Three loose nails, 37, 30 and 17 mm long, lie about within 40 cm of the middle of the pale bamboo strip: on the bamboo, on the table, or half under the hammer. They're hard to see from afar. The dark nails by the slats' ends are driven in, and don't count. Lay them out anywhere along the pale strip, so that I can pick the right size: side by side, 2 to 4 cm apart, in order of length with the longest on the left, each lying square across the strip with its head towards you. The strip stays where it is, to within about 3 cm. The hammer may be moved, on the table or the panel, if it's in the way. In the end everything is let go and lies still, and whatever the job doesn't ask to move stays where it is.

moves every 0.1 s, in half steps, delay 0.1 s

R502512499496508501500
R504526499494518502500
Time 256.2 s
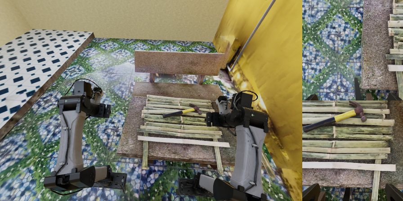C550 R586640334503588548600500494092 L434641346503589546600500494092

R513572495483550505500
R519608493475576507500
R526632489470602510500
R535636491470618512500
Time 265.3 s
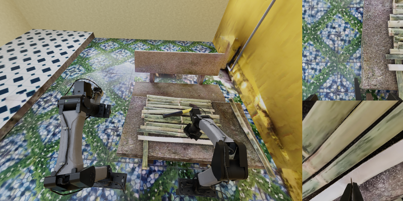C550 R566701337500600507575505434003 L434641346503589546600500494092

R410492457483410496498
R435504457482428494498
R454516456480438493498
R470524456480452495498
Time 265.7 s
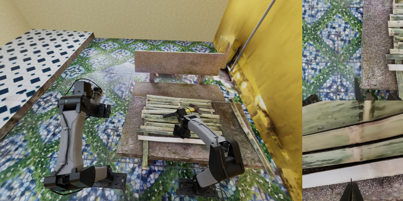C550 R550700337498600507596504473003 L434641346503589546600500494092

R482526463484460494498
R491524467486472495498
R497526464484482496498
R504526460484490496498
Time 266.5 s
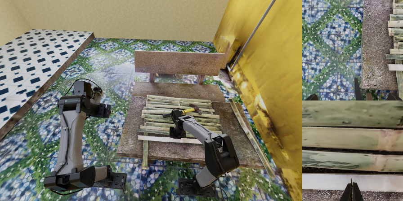C550 R545705338498600507600503492003 L434641346503589546600500494092

R509516448480496495498
R509516448480496495498
R509516448480496495498
R509514448480496495498
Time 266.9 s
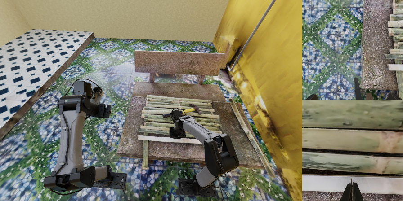C550 R545706338497600508600503492003 L434641346503589546600500494092

R509510454482496494498
R506506461484496496498
R507502469487498497498
R506502476489500499498
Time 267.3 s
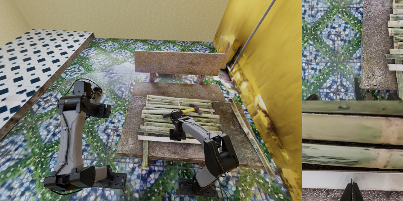C550 R546707334499600503600501494003 L434641346503589546600500494092

R502500485494500500498
R500500492
hold
hold
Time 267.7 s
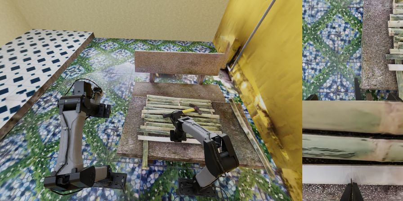C550 R546708332500600499600500494003 L434641346503589546600500494092

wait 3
R499498504
R500498506
R500498508
R499498513
R499498513
R499498513
R500498515
R500496515
R497494513
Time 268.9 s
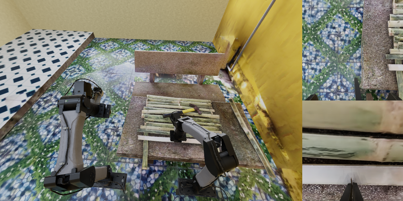C550 R547708332501600498600499494003 L434641346503589546600500494092

R497494511
R498496509
R501498504
hold
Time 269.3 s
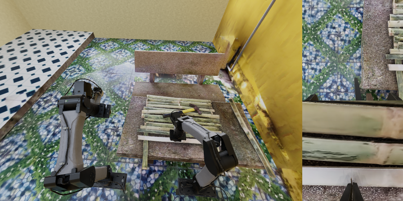C550 R546708333500600499600500495003 L434641346503589546600500494092

hold
hold
R501500502500502500519
R500500500500502500519
R500500500500502500513
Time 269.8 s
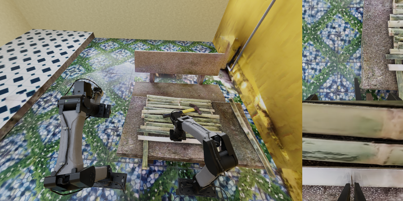C550 R546707333500600499600500495014 L434641346503589546600500494092

hold
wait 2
R502494499
R502490499
R508468508500512500500
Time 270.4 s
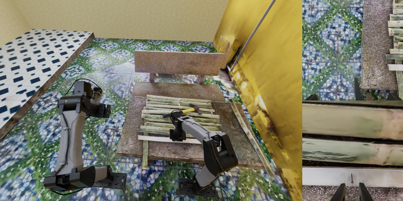C550 R546707333500600499600500495020 L434641346503589546600500494092

R517448516500522500500
R545448546500552500500
R571460566498576499500
R596484583496598499500
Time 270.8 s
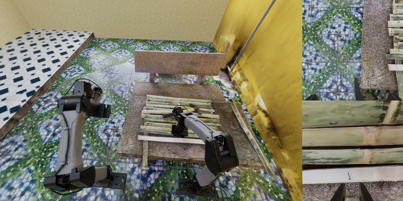C550 R550700340499600502598501480020 L434641346503589546600500494092

R603502587491606498500
R604506591494612500500
R601502596496614499500
R596500591496612499500
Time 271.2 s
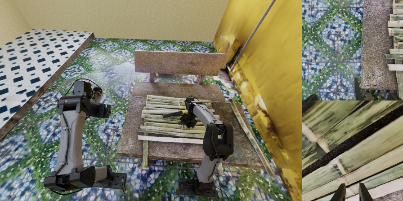C550 R568699358499600501573501432020 L434641346503589546600500494092

R592502585494610500500
R572506562492594502500
R554512542490578503500
R531516517490550503500
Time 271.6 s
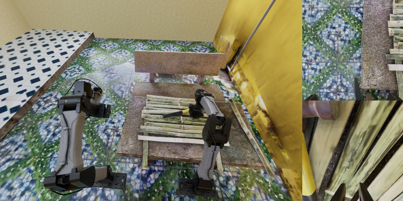C550 R584699375500600504529504404020 L434641346503589546600500494092

R519518508490530501500
R507520496490514501500
R503520495492508500500
R500516492494506500500
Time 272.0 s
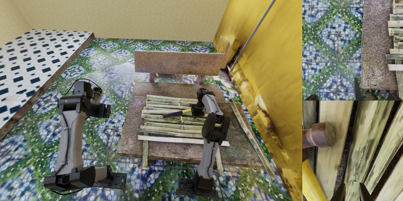C550 R587702378500600501514501401020 L434641346503589546600500494092

R500512492496504499500
R500510492
R500510492
R500510492
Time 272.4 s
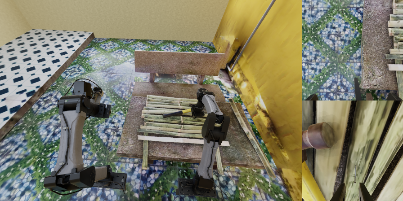C550 R587702378500600501513501401020 L434641346503589546600500494092

R500510492
R500510492
R500510492
R500508494
R501506498
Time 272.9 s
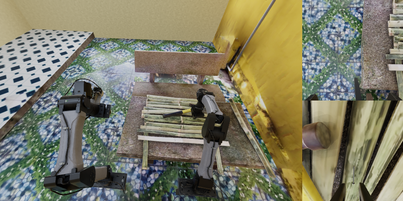C550 R587702377499600500512500401020 L434641346503589546600500494092

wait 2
R502506499
R504510499
R504516499500502500500
R503520503
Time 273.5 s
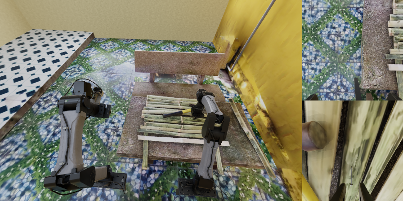C550 R587703376499600498512499401020 L434641346503589546600500494092

R504522507
R505520511504504499500
R505514511
R505510511
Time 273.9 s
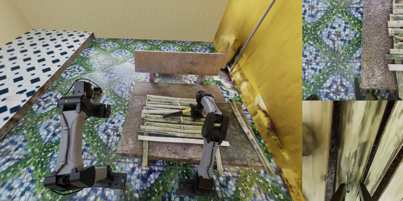C550 R587707376499600497510497401020 L434641346503589546600500494092

R504504509
R504504509
R504504509
R504504509
R504504509
R504504509
R504504509
R504504507
R503504505
R503504505
R503504505
R503504505
R503504505
R503504505
R503504505
R503504503
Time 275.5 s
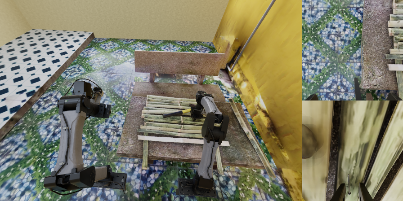C550 R587707376499600498510498400020 L434641346503589546600500494092

R503504503
R503504503
R503504503
R503504503
R502504501
R502504501
R502504501
R502504501
R502504501
R502504499
R502504499
R502504499
R502504499500500500480
R502504499500500500480
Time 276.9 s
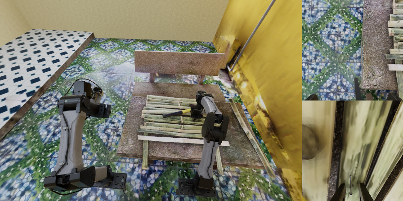C550 R587707377499600499510499400007 L434641346503589546600500494092

R501504498498500501494
R501506498
R501506498
R501506498
R501500498
R501494498
R489474488498490499500
R477452481499480498500
R439450456500454500500
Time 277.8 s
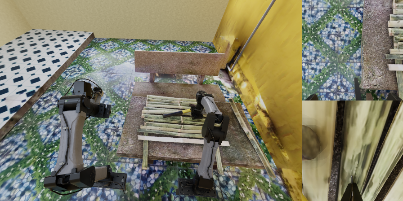C550 R587707377499600499510499400001 L434641346503589546600500494092

R407446427500430500500
R370446404500408500500
R354446408506396500500
R357444417513392501500
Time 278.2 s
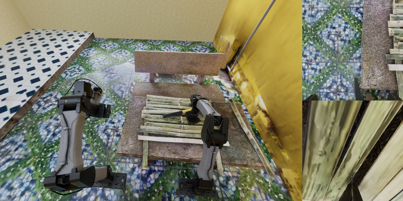C550 R574707364499600494539494408001 L434641346503589546600500494092

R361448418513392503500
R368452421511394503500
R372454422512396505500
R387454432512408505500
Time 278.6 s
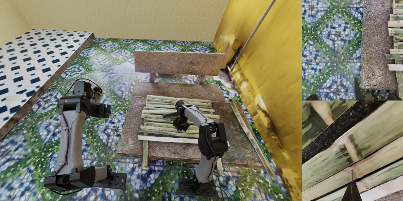C550 R552705348501600494580496440000 L434641346503589546600500494092

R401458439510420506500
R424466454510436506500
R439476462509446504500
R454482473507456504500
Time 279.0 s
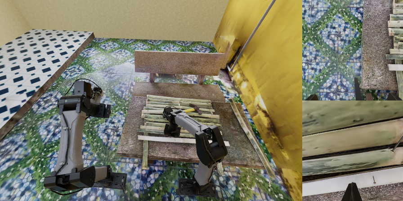C550 R537706338502600495597497475000 L434641346503589546600500494092

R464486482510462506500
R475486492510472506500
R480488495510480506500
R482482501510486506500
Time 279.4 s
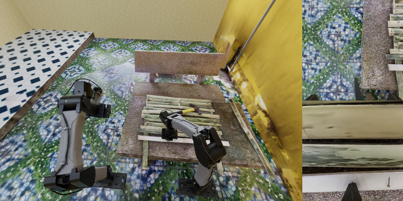C550 R534709335502600495599497489000 L434641346503589546600500494092

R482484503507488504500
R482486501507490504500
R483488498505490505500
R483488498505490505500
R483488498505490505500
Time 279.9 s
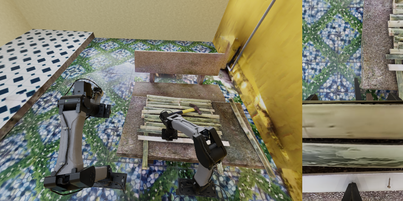C550 R534710335502600496599498490000 L434641346503589546600500494092

R483488498505490505500
R483488498505490503500
R483488498505490503500
R483488498505490503500
R483488498503490503500
R483488498503490503500
R483488498503490505500
R483488498503490505500
R483488498503490503500
R483488498503490503500
R483488498503490505500
R483488498503490505500
R483488498503490503500
R483484498503490503500
R483478498503490505500
R491456504503500503500
R498436509505508503500
R527428534505532505500
R559424551505556503500
R588436562503572503514
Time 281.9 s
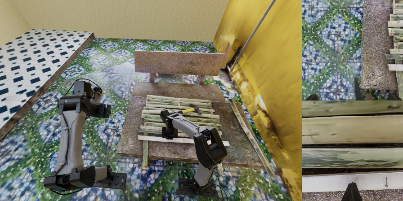C550 R537706340501600499597499478000 L434641346503589546600500494092

R596450558501578502506
R575466541496564501507
R553476530494550502500
R531480515494528502511
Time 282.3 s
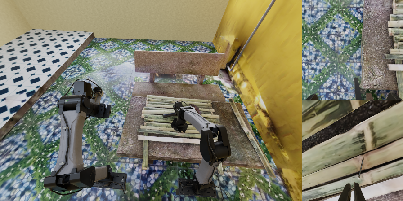C550 R553704350500600501582500443010 L434641346503589546600500494092

R519480510496514501507
R507480504498504501507
R501480502
R494476502
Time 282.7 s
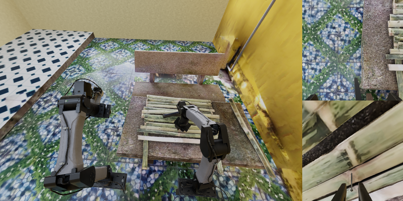C550 R556705351501600499578499438019 L434641346503589546600500494092

R494476502
R494476502
R494476502
R494476502
R494476502
R494476502
R496480499
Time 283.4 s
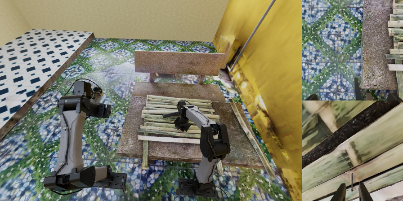C550 R556704352500600500578500438020 L434641346503589546600500494092

R497486495
R498490494
R497492497
R498492501
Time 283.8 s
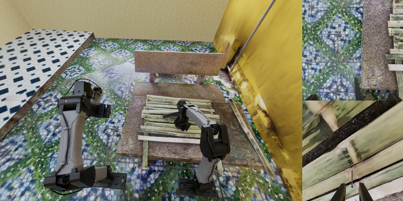C550 R556703351501600498578498438020 L434641346503589546600500494092

R499492502
R499494502
R499494502
R499494502
R499494502
R499494502
R499496502
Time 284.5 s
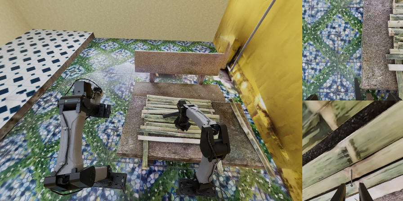C550 R556703351501600498578498438020 L434641346503589546600500494092

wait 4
R499504502
R501506502
R501512502501502502500
R501518504
R501524502
R501530502500504500500
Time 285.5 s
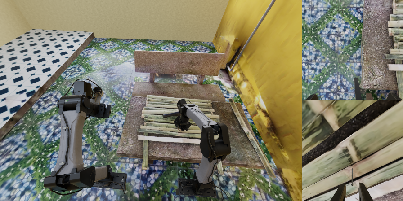C550 R556703352500600500578499438020 L434641346503589546600500494092

R501536498
R501538496
R501536496
R501534496
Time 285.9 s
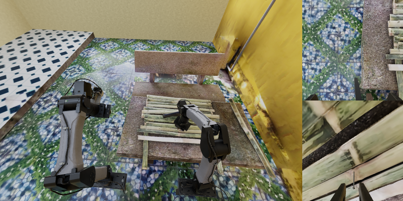C550 R556704352500600501578501438020 L434641346503589546600500494092

R500532494496504501500
R502532491494504500500
R502530491494504500500
R502528491494504500500
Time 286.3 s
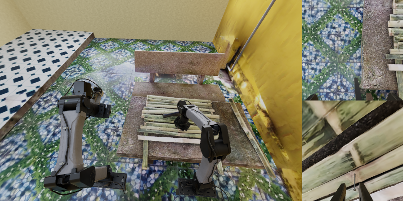C550 R556704353500600502578501438020 L434641346503589546600500494092

R502528491494504500500
R500524494494502500500
R501518498
R501510498
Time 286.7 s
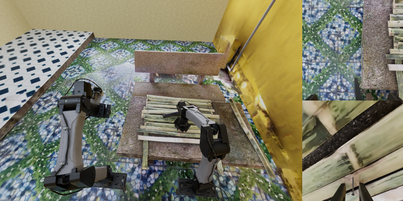C550 R556707352500600500577500437020 L434641346503589546600500494092

R502504499
R502502499
R502502499
hold
R500502500500500500480
R502502499500500500480
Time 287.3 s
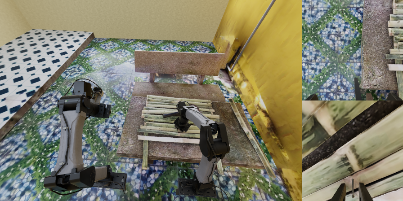C550 R556707351501600499577498436007 L434641346503589546600500494092

R496502501501500502494
R495504503
R495504503
R497502503
R496498501
R496492501
R483476492500490500500
R469458485500480500500
R440456468502454501500
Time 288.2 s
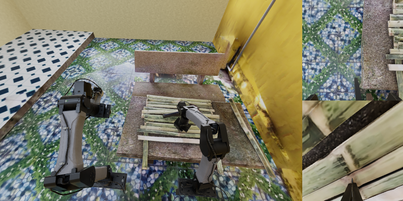C550 R556707351501600499577499436001 L434641346503589546600500494092

R410452447502430501500
R402454434502422501500
R412456430502422499500
R435464442502434499500
